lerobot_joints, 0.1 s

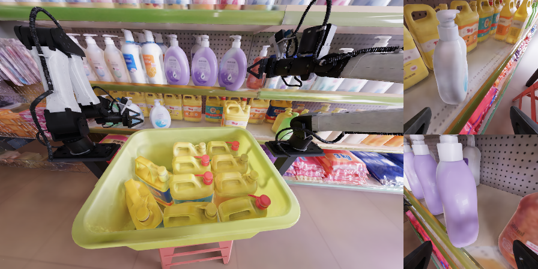R joints 25 31 28 -6 -10 -1, 240 -276 425, 81 57 -16, 57 -82 0, 94. L joints 15 123 22 55 67 44, 299 338 147, 49 -82 -29, -86 -51 2, 94. Camera -326 -5 495, 79 -5 -61, -5 -100 2
{"right_j1.pos": 25.3, "right_j2.pos": 30.7, "right_j3.pos": 27.9, "right_j4.pos": -6.2, "right_j5.pos": -9.5, "right_j6.pos": -1.5, "right_grip.pos": 100, "left_j1.pos": 14.7, "left_j2.pos": 123.1, "left_j3.pos": 21.5, "left_j4.pos": 54.5, "left_j5.pos": 67.2, "left_j6.pos": 43.6, "left_grip.pos": 100}

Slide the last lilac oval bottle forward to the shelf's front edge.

{"done": true}
